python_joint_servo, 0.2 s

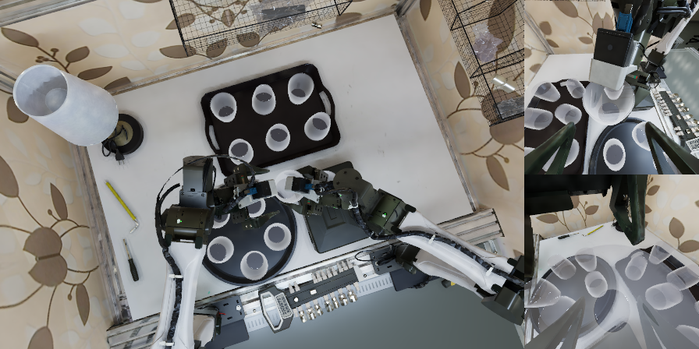R joints 38 78 50 -4 -21 -13, 287 -12 207, 41 78 -48, 88 -47 -1, 69. L joints -22 94 86 -55 57 58, 288 41 267, -8 -87 -49, -100 7 2, 94. Camera 254 64 974, 11 -3 -99, -29 -96 0
right.servo_j([0.662, 1.359, 0.876, -0.066, -0.363, -0.224])
right.gripper.move(0.069)
left.servo_j([-0.378, 1.639, 1.493, -0.961, 0.990, 1.010])
left.gripper.move(0.094)

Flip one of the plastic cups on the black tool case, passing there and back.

right.servo_j([0.582, 1.424, 0.951, -0.156, -0.580, -0.382])
right.gripper.move(0.028)
left.servo_j([-0.414, 1.643, 1.485, -0.898, 0.970, 0.948])
left.gripper.move(0.095)
